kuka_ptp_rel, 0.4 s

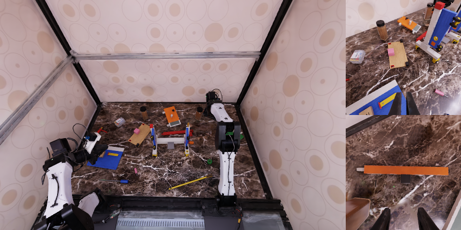R joints 2 136 117 -46 14 27, 558 -327 67, 41 -23 -88, -48 -88 0, 37. L joints 33 53 43 -52 56 59, 235 295 199, 68 -54 -50, -63 -78 0, 9. Camera -121 -72 885, 64 2 -77, 2 -100 -1

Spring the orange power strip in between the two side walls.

R: PTP_REL {A1 -0.03, A2 0.47, A3 0.75, A4 -0.57, A5 -0.06, A6 0.23}
R: GRIP(37.5)
L: GRIP(7.9)
